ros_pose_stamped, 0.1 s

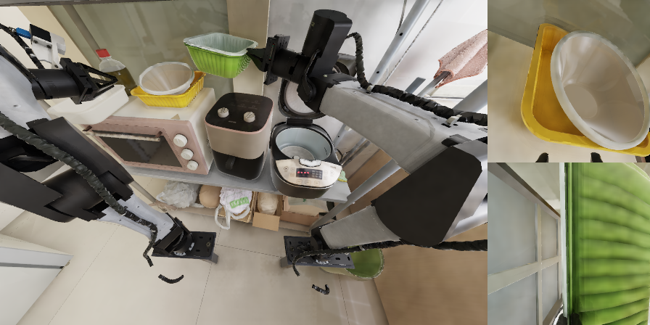R 396 10 466, 55 82 14, 0 16 -99, 4. L 332 415 416, 91 -30 -28, -13 -86 49, 28. Camera -81 1 557, 64 5 -76, 5 -100 -3
right_pose: {position: {x: 0.3961, y: 0.0096, z: 0.4656}, orientation: {x: -0.619, y: 0.219, z: -0.188, w: 0.731}}
right_gripper: {position: 0.0042}
left_pose: {position: {x: 0.3322, y: 0.4146, z: 0.4159}, orientation: {x: 0.796, y: 0.087, z: 0.544, w: 0.250}}
left_gripper: {position: 0.0284}

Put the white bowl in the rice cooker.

right_pose: {position: {x: 0.3839, y: 0.0023, z: 0.4837}, orientation: {x: -0.601, y: 0.209, z: -0.200, w: 0.745}}
right_gripper: {position: 0.0000}
